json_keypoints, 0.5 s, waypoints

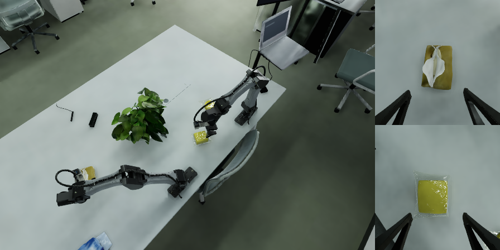R 110 1 80, 16 34 -93, 87 -50 -3, 93. L 368 724 107, 61 -16 -77, -36 -93 -9, 93. Camera -266 579 1314, 34 -37 -86, -74 -68 0
{"right": {"points": [90.8, -40.0, 190.8, 61.1, 29.3, 81.7, 159.1, -27.2, 77.8]}, "left": {"points": [294.5, 743.2, 200.2, 347.9, 671.6, 102.1, 388.4, 776.7, 112.7]}}

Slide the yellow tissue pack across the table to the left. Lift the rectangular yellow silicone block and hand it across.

{"right": {"points": [97.2, 2.6, 143.9, 62.4, 57.9, 28.4, 160.1, 0.8, 27.0]}, "left": {"points": [329.8, 746.3, 141.1, 374.9, 668.7, 43.4, 424.7, 770.0, 51.4]}}
